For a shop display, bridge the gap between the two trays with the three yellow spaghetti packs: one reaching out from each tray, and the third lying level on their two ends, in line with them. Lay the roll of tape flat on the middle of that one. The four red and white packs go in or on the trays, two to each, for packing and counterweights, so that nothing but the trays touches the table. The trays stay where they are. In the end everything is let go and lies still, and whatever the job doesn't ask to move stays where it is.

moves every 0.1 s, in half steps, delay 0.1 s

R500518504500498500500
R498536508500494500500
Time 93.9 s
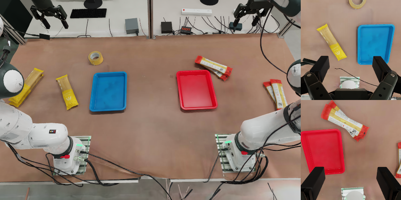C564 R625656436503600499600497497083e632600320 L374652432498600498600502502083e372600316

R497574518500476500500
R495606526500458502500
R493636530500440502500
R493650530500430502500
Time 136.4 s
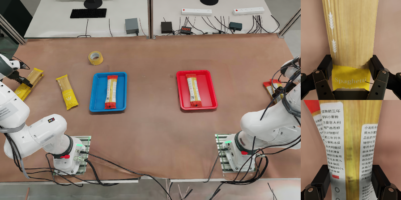C564 R727762381499600500599501489063e658610336 L259762411501600499594499465067e330627342

R500504498500500500460
R500504498
R500504498
R500504498
R500504498
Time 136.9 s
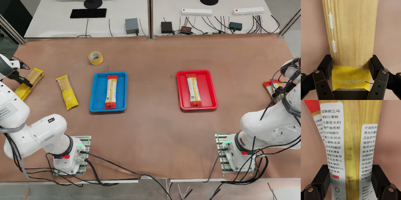C564 R727762381499600500599501489063e658610336 L259762411500600500594500465067e331627342

R500486498 L500488500
R498468498 L500474500
R468442511 L518444499
R437414524 L536416497
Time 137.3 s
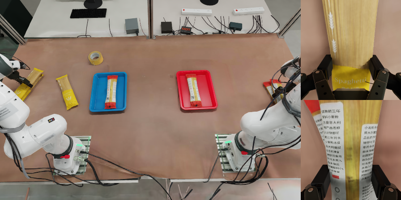C564 R726761381499600500599501489063e657609335 L259762411500600500594500465067e331626342

R392412544 L580406495498506500490
R357416562 L616406491498510500490
R333436567504500498490 L647426484498518502490
R325454563502498498490 L661448478498524502490
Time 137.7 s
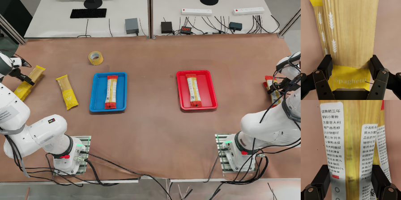C564 R712754386498600499599502489063e651605329 L270754412501600500592499461067e337620339

R328466559 L661464478498530504490
R334470557502498494490 L655472480500532504490
R340470558502498494490 L649472484500534506490
R342470558504498492490 L645472488502534506490
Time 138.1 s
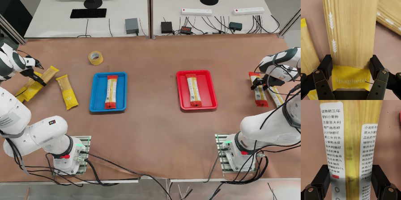C564 R684753394496600498600504492063e644601324 L296752409502600498585497448067e348611332

R342470558506498492490 L645470490502536506490
R340470556506500492490 L642468492504536506490
R338470554506500494490 L642468492504536504490
R338470552506500494490 L642466494504536504490
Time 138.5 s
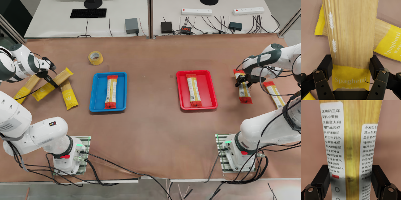C564 R658753400497600497600503494063e639601322 L321753406502600498575497434067e356606327

R336470550506498494490 L640466496504538506490
R334470547506498494490 L640468498504538506490
R332470547506500494490 L642468502506538506490
R332470551508500494490 L642468502506536504490
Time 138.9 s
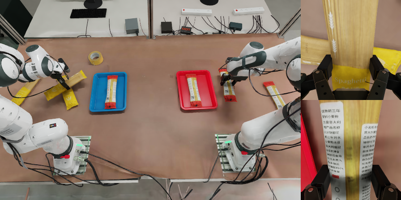C564 R632753403497600497600503496063e634601323 L345752404502600497561497421067e363602323

R330472551506500494490 L642470504506536504490
R328476551506500494490 L642470506506534504490
R326482549504500494490 L646470508506534504490
R324488547502500494490 L648470510506534504490
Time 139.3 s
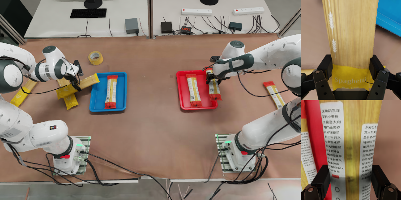C564 R606751405497600499600503498063e628601323 L368752401502600497544497410067e370601319

R322490545502498494490 L650470510506534504490
R318492543502498494490 L650470512506534504490
R316490539502500494490 L650470512506534504490
R314490537502500494490 L649470516508534504490
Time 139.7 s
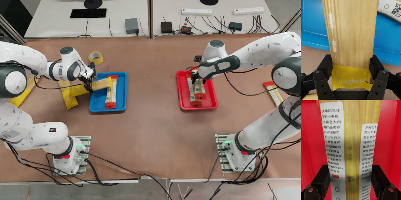C564 R580751406497600498600503500063e621603328 L392752399501600497527497404067e375601318

R313490533502500494490 L653472522506532502490
R311490531504500494490 L657474526506532502490
R311490527504500494490 L653478528504526502490
R309490524504502494490 L649484528502522502490
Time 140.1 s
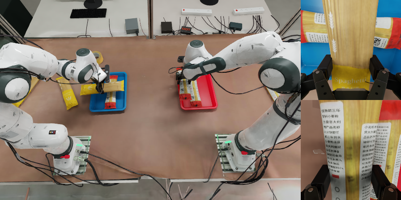C564 R554751405497600498600503502063e613608334 L414750396500600499509499400067e379601318

R321498521504502494490 L633490527500512500490
R333506521506502494490 L621494529500506500490
R359522522506504494490 L603500530
R381534523506504494490 L589502532
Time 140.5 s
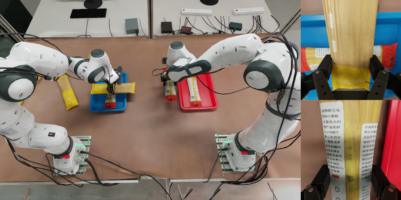C564 R529752403497600497600503503063e603615339 L432751395500600500501500400067e383603322

R411542526506506494490 L577506531
R433546529506506494490 L567510533
R453542532508504494490 L551514532
R465538533508504496490 L539516534
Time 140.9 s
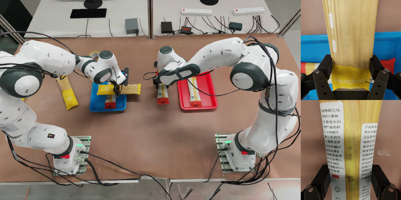C564 R518760402498600496600502503063e596622344 L442754394500600499500499400067e385606328

R471530535510504496490 L527516535
R475524533510504498490 L520516539
R477516533510504498490 L518512541
R479512533510504498490 L518508541
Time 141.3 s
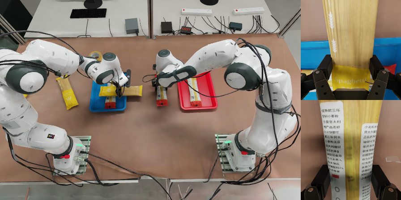C564 R517766402498600495600502503063e593626347 L443758394500600497500497400067e386608332

R479508533510504496490 L518504539
R479506533510504496490 L520502539506498500490
R479504531510504496490 L520498539506498500490
R479500531510504496490 L519498537
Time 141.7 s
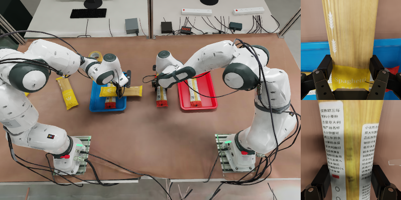C564 R517768402498600495600502503062e592628348 L443760394500600498500498400067e387609333

R481500529510504496490 L519498537
R481500529510504496490 L519498537
R481500529510504496490 L519498535
R481500525510504498490 L519498535
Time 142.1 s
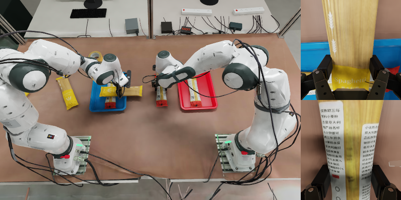C564 R516769403499600496600501503062e592628348 L443760394499600498500498400067e387609334

R485500519506504498490 L517498533
R492500512 L513498525
R498498504 L508496512
L502496502
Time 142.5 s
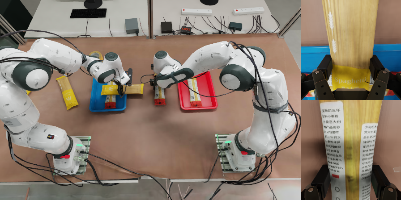C564 R514769406499600500600501502063e590630348 L446760399500600500501500400068e387611336

R506500496 L498496496
R506500496 L496496494
R506500496 L494496494
R506498496 L494496494
R506500496 L494496494
R506500496 L494496494
R506500496 L494496494
R506500496 L494496494
R506500496 L496496496
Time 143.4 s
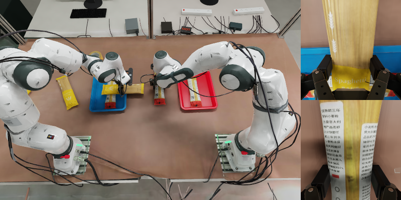C564 R513769406499600500600501501063e590630348 L446760399500600500501500400068e388611336

R506498496 L496496496
R506500496 L498496498
R506498496
R506500496
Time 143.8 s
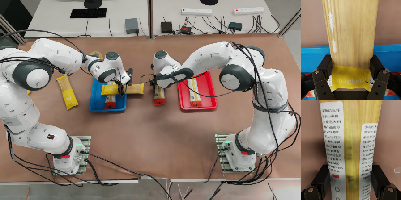C564 R514769406499600500600501501063e590630348 L446760399499600500501500400068e388611336

R504498496
R504498498
hold
hold
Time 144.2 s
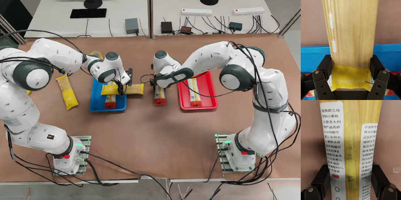C564 R514769406500600500600500501063e590630348 L445760398499600500501500400068e388611336

hold
hold
hold
hold
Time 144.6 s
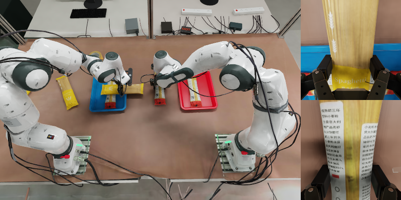C564 R514769406500600499600500501063e590630348 L445760399499600500501500400068e388610335

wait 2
R496500498
R496500498
R496500498
R496500498
R494500498502500502520 L500502500500500500515
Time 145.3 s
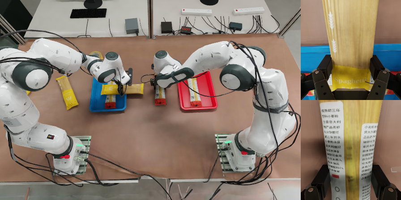C564 R515769406500600499600500501063e591629348 L445760398499600500501500400068e388610335

R494500498502500502520 L500502500500500500515
R494500500502500502520 L500502500500500500515
R494498500500500502516 L502502500500500500511
R496500502500500500505 L500504498
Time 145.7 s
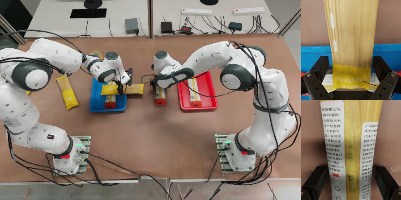C564 R515768406500600499600500501080e591629348 L446759399499600500501500400083e388610335

R498502502 L498508496
R498504502 L498510496
R498504502 L498510496
R498504502 L498510498
R498504502 L498508498
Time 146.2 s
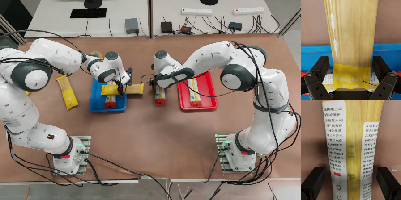C564 R514768405500600500600500501082e591629348 L446759399499600501501501400082e388610335

R498504502 L500508500
R498504502 L500506502
R498484502 L502496502
R498466502 L502484504
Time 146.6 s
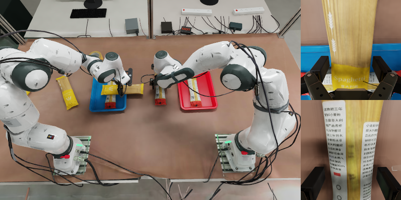C564 R514768405500600500600500501082e591629347 L445759398499600500501500400082e388610335

R518426505 L502460504
R540390508 L502436504
R594394512 L526416505500492500500
R644412512 L548404506500484500500
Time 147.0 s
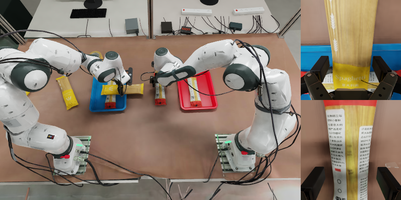C564 R516761408500600501600500501082e594625346 L446757399499600500502500400082e387609334

R684448503496496502500 L564418505498470500500
R700474496496494504500 L572440503498458500500
R697488490496494506500 L576462501498450500500
R691492486496496506500 L576478501496448498500
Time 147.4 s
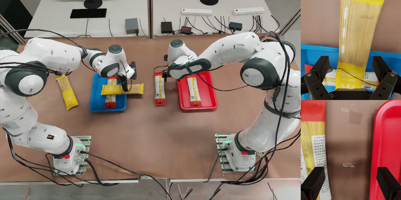C564 R541753413502600501600498502082e605615341 L454747400499600502517502402082e388607330

R685490483498496506500 L576490505496446498500
R683488485498496506500 L576496511494446498500
R683486483500496506500 L576502513494444498500
R683484483500496506500 L576502513494444498500
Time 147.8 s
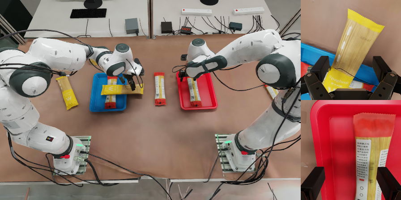C564 R569754413502600499600498504082e616609337 L464744400499600502544502410082e392609331

R681484481502496506500 L578502513494444500500
R679484479502496506500 L578500513494446500500
R677484475502496506500 L578500513496446500500
R675484473502496508500 L580498513496446500500
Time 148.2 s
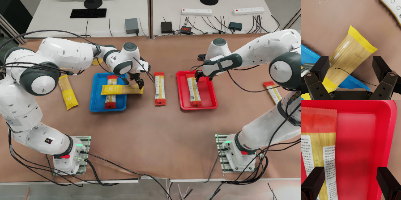C564 R598753412503600499600497506082e625604332 L473745401499600501567501426082e396613334

R675486471502496508500 L578500513496444500500
R675486471504496506500 L578498513496444500500
R673486469504496506500 L577498515496446500500
R671486467504496506500 L578498513496446500500
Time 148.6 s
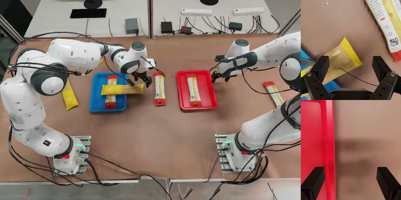C564 R626753409502600498600498508082e632602327 L483745402499600501586501448082e402617337

R670486465504496506500 L580500513496446500500
R668486463504496506500 L580500511494444498500
R668488461504496506500 L578502511494448498500
R666488459506496506500 L574504511494450498500
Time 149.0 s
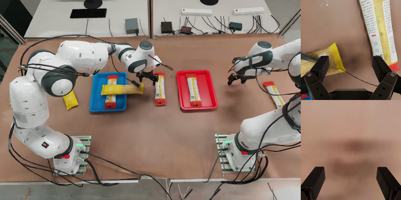C564 R654753404502600497599498511082e638601324 L493745404499600501597501474082e408621338

R666490457506496506500 L576506511496456500500
R666490457506496504500 L578508511496462500500
R666490457506496504500 L580514511496474500500
R668492459506496504500 L578518511496486500500
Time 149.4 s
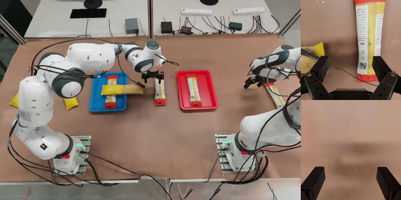C564 R681753396501600497599499513082e643601322 L502746405499600501600501496082e414627340

R664494464504496504500 L568526511496494498500
R659500466 L558532510
R639506470 L542536508
R623512475 L528536507
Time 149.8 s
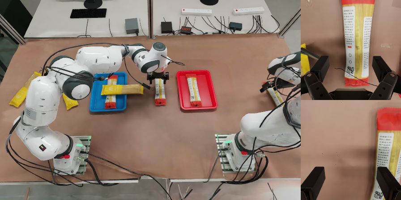C564 R705751387501600500599499514082e648602322 L510750405500600501600500500082e419634342

R601518482 L520530507
R587520485 L516526507
R570524491 L516520507
R560526492 L516518507
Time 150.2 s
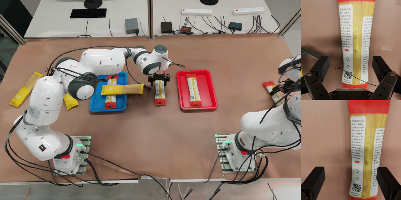C564 R719753382501600499599499514082e653604326 L511756405499600499600501500082e421638343

R548528498 L516516507
R538530502 L516516507
R530530507 L516514507
R522528511 L516512507
